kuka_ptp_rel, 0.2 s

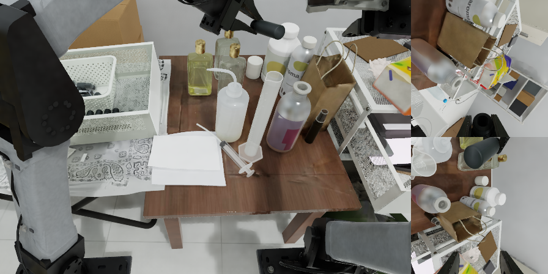R joints -11 70 99 -78 -14 -97, 273 -246 364, 68 11 -72, 73 -3 68, 42. L joints -32 112 118 -52 40 -78, 368 -124 303, 11 -83 -55, 44 -45 77, 21. Camera -98 -1 554, 62 -5 -78, -5 -100 2

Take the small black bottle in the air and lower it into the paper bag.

R: PTP_REL {A1 -0.15, A2 -0.10, A3 -0.08, A4 -0.03, A5 -0.10, A6 -0.02}
R: GRIP(42.1)
L: PTP_REL {A1 -1.68, A2 2.38, A3 0.83, A4 3.57, A5 2.80, A6 -5.76}
L: GRIP(9.6)
